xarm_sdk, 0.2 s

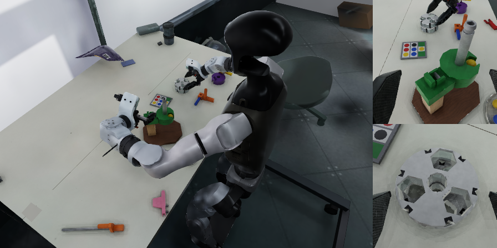R 377 -257 42, 68 35 -65, 46 -89 0, 83. L 323 91 200, 9 -92 -39, -100 -10 0, 79. Camera -109 506 825, 34 -54 -77, -84 -53 0
right.set_servo_cartesian([377.3, -257.0, 42.3, -179.7, -49.8, 27.1])
right.set_gripper_position(844)
left.set_servo_cartesian([323.3, 91.0, 199.9, -179.9, -67.2, -84.6])
left.set_gripper_position(797)

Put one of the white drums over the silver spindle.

right.set_servo_cartesian([384.3, -251.3, 37.3, -180.0, -49.9, 27.9])
right.set_gripper_position(850)
left.set_servo_cartesian([323.3, 91.1, 199.8, -179.7, -67.2, -84.8])
left.set_gripper_position(808)
